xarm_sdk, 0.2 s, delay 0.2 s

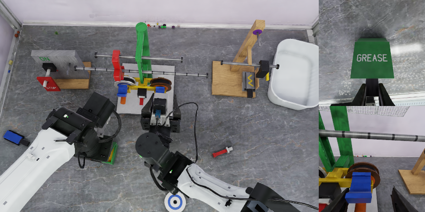R 393 -2 168, 99 -8 -12, -7 -100 6, 56. L 246 182 102, -6 1 -100, -16 -99 0, 18. Camera 142 2 817, 33 1 -94, 3 -100 0
right.set_servo_cartesian([393.0, -1.7, 167.7, 153.8, -82.1, 21.7])
right.set_gripper_position(518)
left.set_servo_cartesian([246.2, 181.6, 102.0, -180.0, 3.2, -9.1])
left.set_gripper_position(166)

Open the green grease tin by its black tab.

right.set_servo_cartesian([393.0, 9.2, 185.7, 178.3, -84.6, -0.6])
right.set_gripper_position(521)
left.set_servo_cartesian([246.2, 181.6, 102.0, -180.0, 3.2, -9.0])
left.set_gripper_position(115)
